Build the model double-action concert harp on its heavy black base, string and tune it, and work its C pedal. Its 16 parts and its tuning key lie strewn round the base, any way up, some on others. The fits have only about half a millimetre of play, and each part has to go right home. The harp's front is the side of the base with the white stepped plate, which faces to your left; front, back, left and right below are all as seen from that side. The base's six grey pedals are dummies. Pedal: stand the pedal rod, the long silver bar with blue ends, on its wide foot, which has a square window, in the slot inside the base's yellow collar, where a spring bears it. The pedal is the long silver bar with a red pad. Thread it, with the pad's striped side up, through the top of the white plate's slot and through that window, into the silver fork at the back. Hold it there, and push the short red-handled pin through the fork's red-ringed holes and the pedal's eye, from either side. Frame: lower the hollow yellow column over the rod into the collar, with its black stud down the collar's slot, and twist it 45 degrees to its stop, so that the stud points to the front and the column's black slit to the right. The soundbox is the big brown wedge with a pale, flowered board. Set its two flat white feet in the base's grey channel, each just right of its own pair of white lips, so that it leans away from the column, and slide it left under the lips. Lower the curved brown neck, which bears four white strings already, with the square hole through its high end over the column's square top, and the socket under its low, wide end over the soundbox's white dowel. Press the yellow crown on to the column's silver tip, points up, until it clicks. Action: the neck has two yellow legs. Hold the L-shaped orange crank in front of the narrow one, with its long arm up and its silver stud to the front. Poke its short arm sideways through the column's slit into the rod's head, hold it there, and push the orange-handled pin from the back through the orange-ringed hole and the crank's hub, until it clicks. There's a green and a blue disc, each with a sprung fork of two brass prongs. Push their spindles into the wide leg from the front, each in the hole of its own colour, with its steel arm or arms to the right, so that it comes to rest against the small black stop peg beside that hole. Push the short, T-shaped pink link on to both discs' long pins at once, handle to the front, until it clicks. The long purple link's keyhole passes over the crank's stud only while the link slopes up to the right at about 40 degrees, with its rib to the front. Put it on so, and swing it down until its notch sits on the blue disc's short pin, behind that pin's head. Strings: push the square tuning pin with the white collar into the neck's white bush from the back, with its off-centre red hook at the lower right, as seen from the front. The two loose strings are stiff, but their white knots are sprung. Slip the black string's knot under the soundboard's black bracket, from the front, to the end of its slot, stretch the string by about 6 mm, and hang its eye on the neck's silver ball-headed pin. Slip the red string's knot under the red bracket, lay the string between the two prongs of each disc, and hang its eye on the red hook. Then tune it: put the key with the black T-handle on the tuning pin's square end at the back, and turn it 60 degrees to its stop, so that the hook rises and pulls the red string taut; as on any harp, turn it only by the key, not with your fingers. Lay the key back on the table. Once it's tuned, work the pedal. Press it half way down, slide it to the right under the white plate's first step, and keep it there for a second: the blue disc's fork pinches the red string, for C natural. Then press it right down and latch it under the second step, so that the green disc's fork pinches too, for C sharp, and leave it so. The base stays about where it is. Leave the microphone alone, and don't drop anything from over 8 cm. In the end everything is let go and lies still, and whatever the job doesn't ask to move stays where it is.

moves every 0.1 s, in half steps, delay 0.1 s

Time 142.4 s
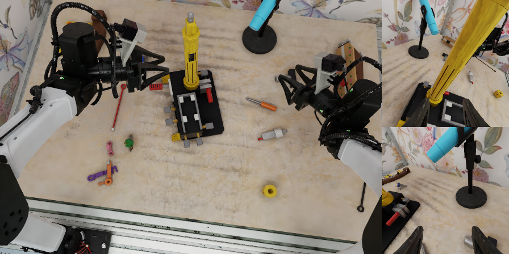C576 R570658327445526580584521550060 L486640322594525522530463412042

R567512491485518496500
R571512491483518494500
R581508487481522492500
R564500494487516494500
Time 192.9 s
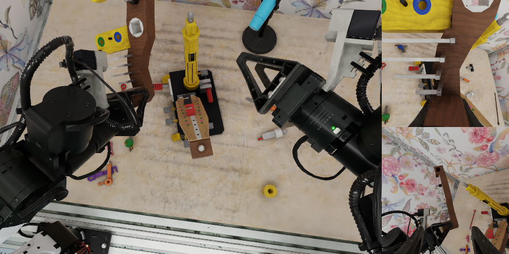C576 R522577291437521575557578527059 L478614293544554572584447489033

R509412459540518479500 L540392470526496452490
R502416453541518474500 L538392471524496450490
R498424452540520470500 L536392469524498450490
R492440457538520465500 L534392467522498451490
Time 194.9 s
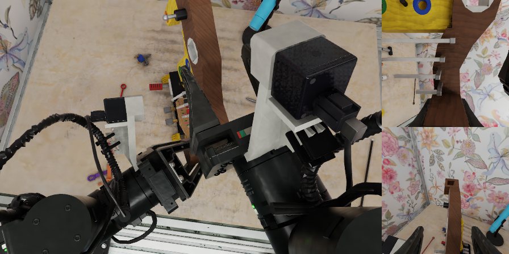C576 R508555280461507592592508538059 L509583265582508557525406476033

R491502509503506494500 L494430489509498475490
R493500507501504496500 L495432491509496475490
R498494502 L491436495509496479490
R502490498 L490438497510494481490
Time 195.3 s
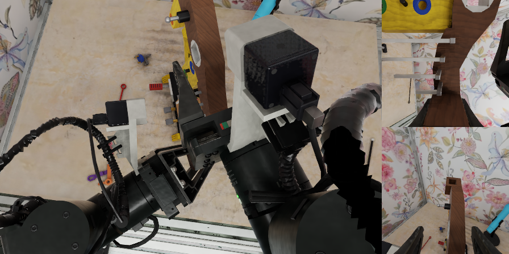C576 R506556282463508593593504537059 L510582263583505555521405477033

R503492496 L486440500510494481490
R503492496 L486440500512494482490
R504494497 L486440500512494482490
R503494496 L486440500512494482490
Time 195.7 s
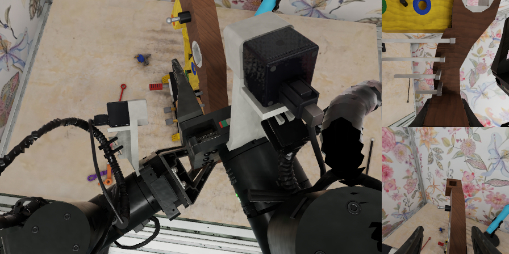C576 R507556282464508593593504536059 L510581263583505555520405477033

L486444500510494485490
L486452500508496487490
L490468499507498491490
L492486499
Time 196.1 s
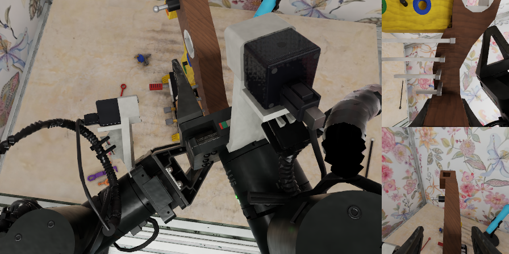C576 R507555282464508593593504536059 L509575263582497557514404475033

L496498497
L498504498
L500506498
L500508500
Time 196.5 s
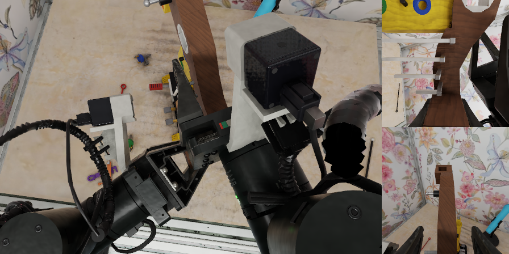C576 R507555282464508593593504536059 L509573263582494557513405473033

L502508500
L502508500
L502508500
L500508500
L500508500
L500508500
R501496504502500498500 L500508502
R499492508 L502508502
R498494514 L502508502
R491502521499502496500 L502506500
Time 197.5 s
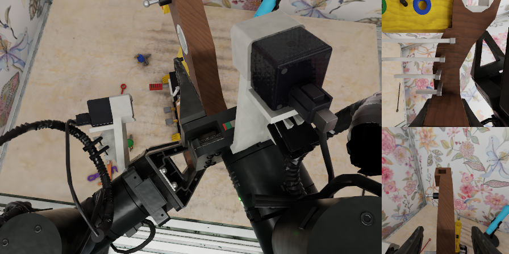C576 R507553281464506593593505536059 L508574263582495557513405473033

R482516531497502492500 L502506500
R478526535497502490500 L502504500
R481528537495500491500 L502504500
R484522534497500492500 L502504500
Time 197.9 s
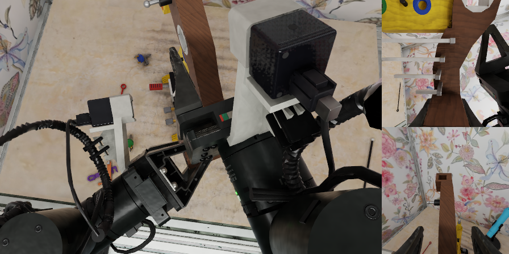C576 R506552283465506593594504535059 L508574263582495557513405473033

R484516534497500494500 L502504500
R484518532 L502504502
R485518526
R485520526497498494500
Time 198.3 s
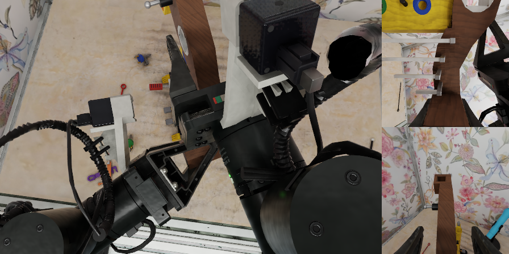C576 R505552286465506594594504534059 L508574263582495557514405473033

R483516526
R485516526
R484518528
R484520528497498494500
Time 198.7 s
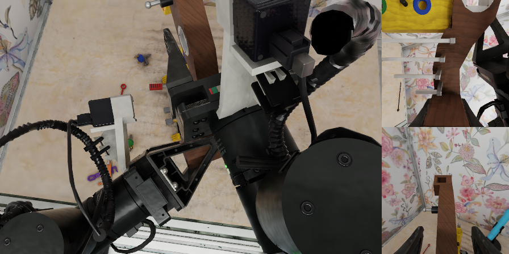C576 R505552288465506593594504535059 L509574263582495557514405473033

R485518526
R487518522497500494500
R490518517
R490518515
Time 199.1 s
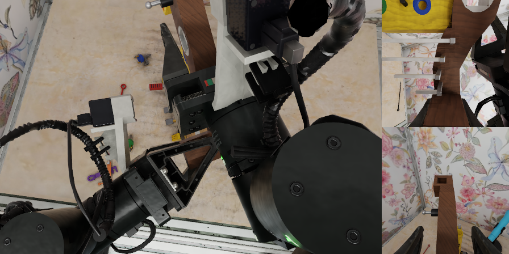C576 R504553289465506593594504535059 L509574263582495557514405473033

R490518515499500494500
R490518515497500494500
R492518515
R492516513
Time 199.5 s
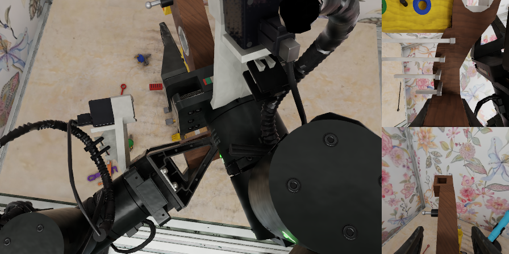C576 R503553290465507593594503535059 L509574263582495557514405473033

R497508504
hold
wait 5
R502500498
R504502497
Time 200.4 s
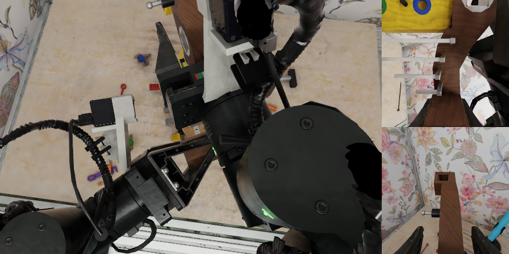C576 R502555292465508593594502535059 L509574263582496557514405473033

R506502497
R508498497
R507488495
R509484495505500505500
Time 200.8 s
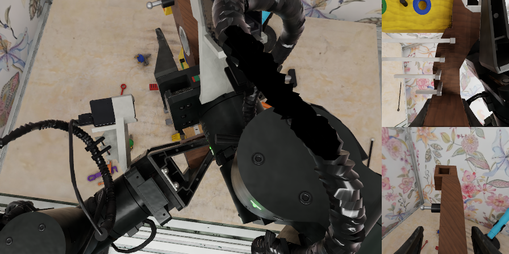C576 R502558292465511593594501535059 L509574263582496557514405473033

R507482495505500505460
R507482495505500505460
R506482497504500503460
R504488497504500501475
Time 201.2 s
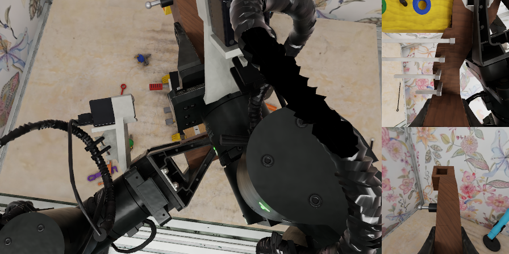C576 R503557292465510593594502535025 L509574263582495557513405473033

R501488496504500501476
R501490496504500501476
R502490498
R504490499
R504490499
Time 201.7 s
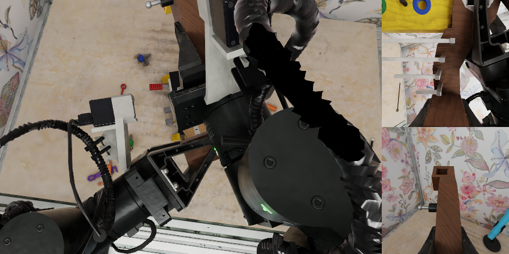C576 R503557292465509593594502535025 L509574263582495557513405473033

R502492498
R502492498
R502492498
R504492499
R504494499
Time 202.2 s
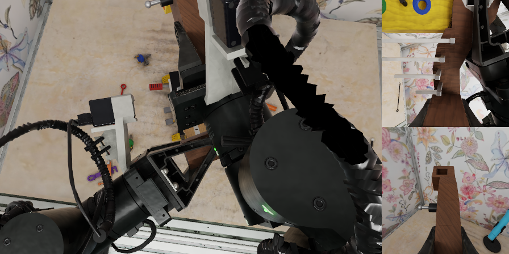C576 R503557292464509593593502536025 L509574263582495557513405472033

R504494499
R502494498 L500504500
R502494498
R502494498 L500504500
R502494500
R502494500
R502494500
R502494498
R502494500 L500504500498500502514
R502494500 L500504500498500502512
R502494500 L500504500498500502511
R502496498
R500498498497500506490
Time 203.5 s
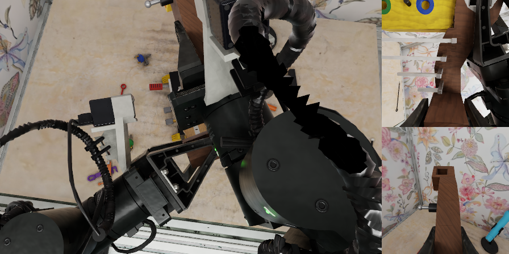C576 R503556292465508593593499536025 L509574263582495557513404473045

R502498500497500506490
R502498500497500506490 L489500491
L478498485
R498504498 L469500480
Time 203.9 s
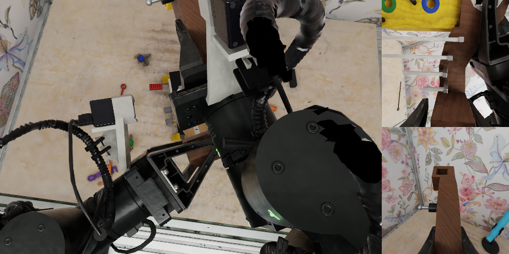C576 R503556291465507593594501535025 L508574262582496557513404474045

R498504500 L469504476
R498506500 L477516479
R498506500 L486528488499498506500
R496510501 L491528491499498506500
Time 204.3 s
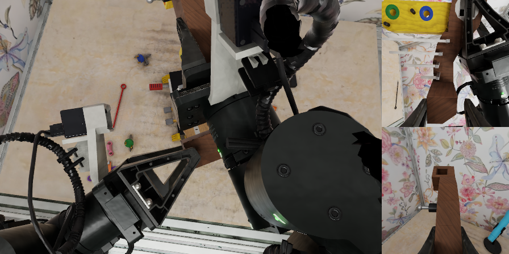C576 R503555291465507593594503535025 L502571259582493557510404472045

R496510503 L493528491499498506500
R496508503 L493522491499498506500
R496506503 L490520489499498506500
R496506503 L491520491499498506500
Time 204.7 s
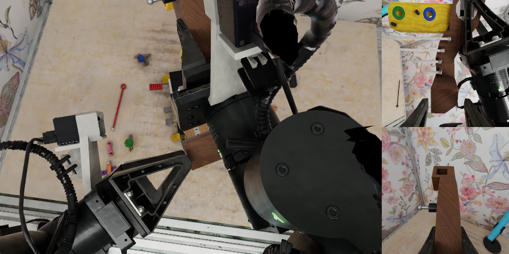C576 R503555291465507593594503535025 L500572257582493557511404473045

R496504503 L495522495501498506500
R496504503 L500524500501498506500
R496504503 L506524501499500506500
R496504503 L508522501501500506500
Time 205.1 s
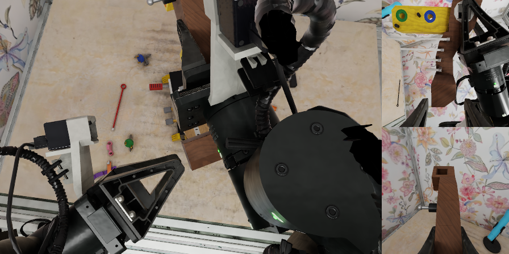C576 R504555291465508593594503535025 L499572256582493557511404473045

R496504503 L506520501
R498504502 L506520501
R498504502 L506514499
R498504502 L502506500
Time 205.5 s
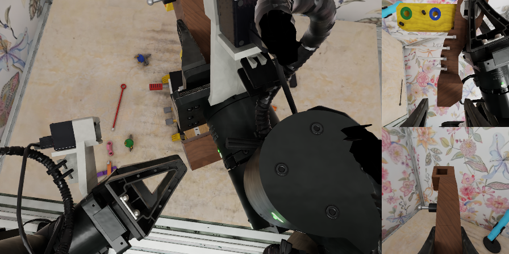C576 R504555291465508593594503535025 L499574256582495557513404473045

R498504502
R498504502
R498504502
R498504502 L500494500
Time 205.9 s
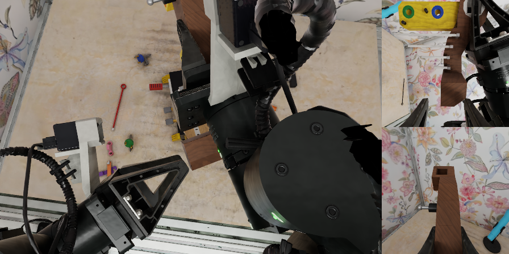C576 R504555291465508593594503535025 L499575256582496557514405473045

R498504502 L500494500
R498504500 L500496500
R498502500 L500496500
hold
hold
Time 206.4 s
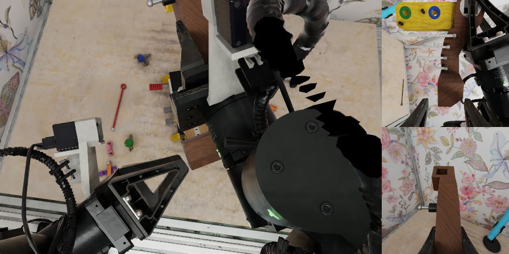C576 R503556291465508593594502535025 L499575256582495557513405473045

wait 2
R506520515496506499490 L490500501505500505500
R512544529489512495490 L480500505511500511500
R517570538481516492490 L471500508518500516500
R526584541477520491490 L465504509521502519500
